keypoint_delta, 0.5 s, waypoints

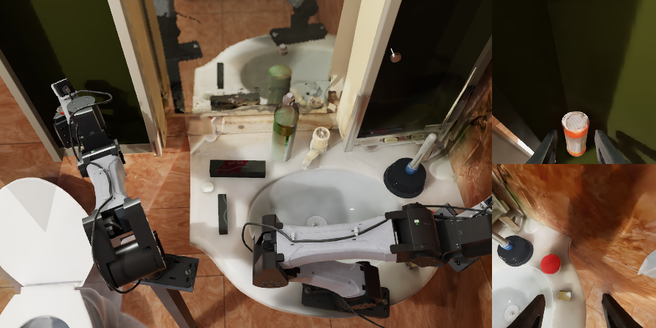R 419 800 309, 62 67 40, 55 0 -84, 59. L -421 832 619, -64 33 70, 76 12 64, 39. Camera 1051, 0 87 50, 100 0 0

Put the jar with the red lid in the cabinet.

R500500500503499496498499504 L603467375573535506561533545
